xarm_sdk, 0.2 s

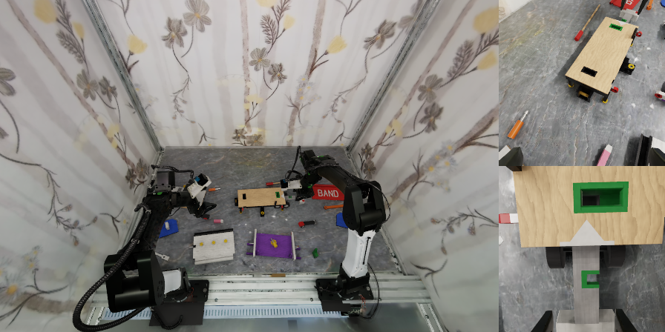R 379 -175 70, -1 25 -97, 100 5 0, 46. L 304 217 177, 41 -70 -58, -86 -51 0, 94. Camera -127 63 893, 64 -2 -77, -1 -100 1
right.set_servo_cartesian([378.7, -175.1, 70.0, 179.7, -14.5, 93.0])
right.set_gripper_position(410)
left.set_servo_cartesian([304.0, 216.8, 176.9, 179.6, -54.6, -58.9])
left.set_gripper_position(850)

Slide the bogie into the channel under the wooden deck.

right.set_servo_cartesian([381.5, -177.8, 71.0, 179.6, -14.5, 93.3])
left.set_servo_cartesian([304.1, 217.0, 177.0, 179.7, -54.6, -59.0])
